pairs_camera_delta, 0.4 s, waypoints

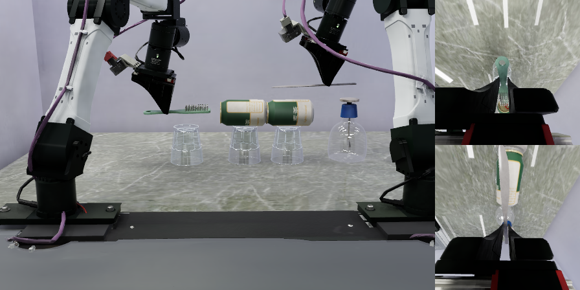R 260 -159 1075, -32 89 32, -10 -37 92, 10. L -134 -93 1102, -23 92 31, 1 -31 95, 17. Camera 303, 0 -97 -23

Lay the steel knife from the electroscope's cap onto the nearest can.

R: position x=+10 y=-6 z=+11 rotation rx=-0.3 ry=+2.3 rz=+2.0 grip=-10 | L: position x=+1 y=-4 z=-9 rotation rx=-1.6 ry=-2.8 rz=+0.4 grip=-15
